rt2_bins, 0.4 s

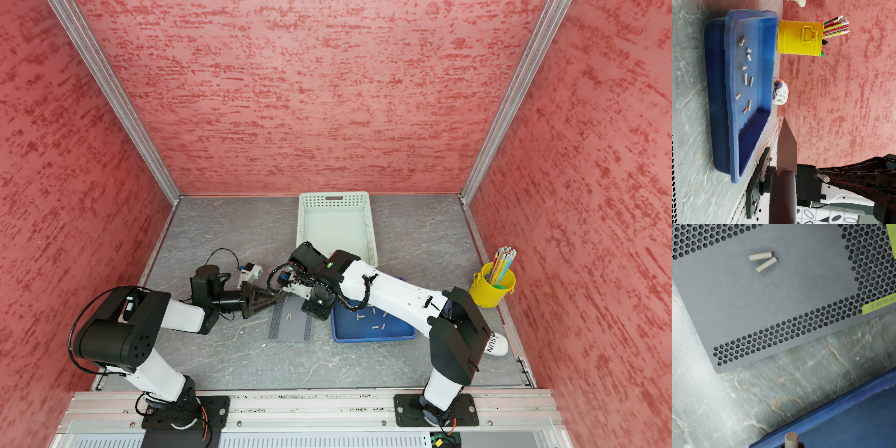R 220 -11 129, 15 21 -97, 92 -38 6, 4. L 254 104 103, 11 -98 -14, 4 -14 99, 10. Camera -133 -58 888, 64 -1 -77, -1 -100 0

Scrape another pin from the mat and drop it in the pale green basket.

0 130 133 121 132 133 113 255 114 113 128 128 129 112 255
